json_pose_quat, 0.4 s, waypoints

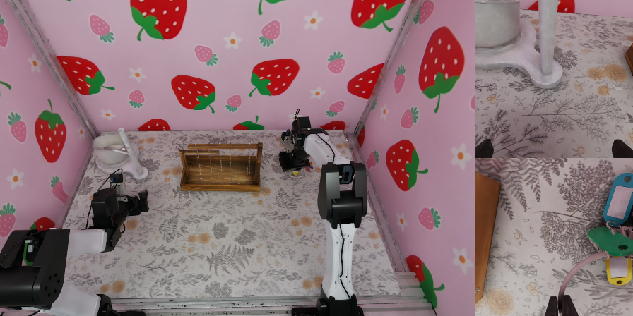R 496 -247 59, 24 21 -95, 23 -96 -16, 4. L 385 301 80, 88 -1 -48, 2 -100 6, 94. Camera -120 -48 883, 63 -2 -78, -2 -100 0
{"right": {"position": [0.496, -0.247, 0.059], "rotation": [0.094, -0.981, -0.102, -0.134], "gripper": 0.004}, "left": {"position": [0.385, 0.301, 0.080], "rotation": [0.021, 0.858, 0.026, 0.512], "gripper": 0.094}}

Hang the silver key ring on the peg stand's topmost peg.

{"right": {"position": [0.454, -0.242, 0.132], "rotation": [0.191, -0.954, -0.083, -0.217], "gripper": 0.001}, "left": {"position": [0.382, 0.295, 0.085], "rotation": [0.035, 0.854, 0.010, 0.519], "gripper": 0.087}}
